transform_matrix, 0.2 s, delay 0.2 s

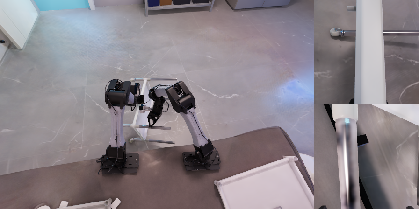R 247 42 334, -57 30 -77, 70 -31 -64, 75. L 475 120 296, 58 -29 -76, -21 -96 20, 24. Camera -200 37 1266, 54 -3 -84, -5 -100 0
right matrix: 0.436 0.700 -0.566 0.247 0.899 -0.314 0.305 0.042 0.036 -0.642 -0.766 0.334; gripper: 0.075
left matrix: 0.787 -0.207 0.581 0.475 -0.041 -0.957 -0.286 0.120 0.616 0.201 -0.762 0.296; gripper: 0.024

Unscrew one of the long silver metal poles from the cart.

right matrix: 0.446 0.664 -0.600 0.238 0.895 -0.312 0.320 0.043 0.025 -0.679 -0.734 0.335
left matrix: 0.783 -0.213 0.585 0.476 -0.041 -0.955 -0.293 0.121 0.621 0.206 -0.756 0.288; gripper: 0.000
